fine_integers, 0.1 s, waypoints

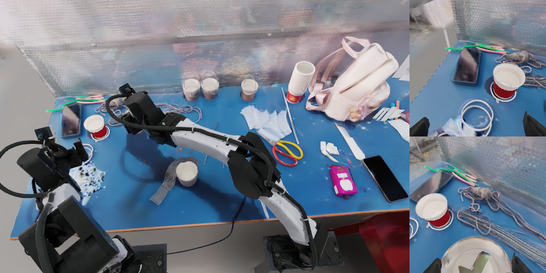R 444 254 166, 69 54 -48, 61 -79 -1, 63. L 339 461 153, 90 25 -37, 27 -96 1, 88. Camera -95 36 828, 54 -2 -84, -7 -100 -1
44427,25363,16582,-23155,-7865,-13721,6337,33928,46128,15347,-24607,-3435,-16728,8804

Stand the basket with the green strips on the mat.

42790,28687,12086,-22766,-9513,-12675,6056,33933,46119,15345,-24715,-3232,-16717,8800
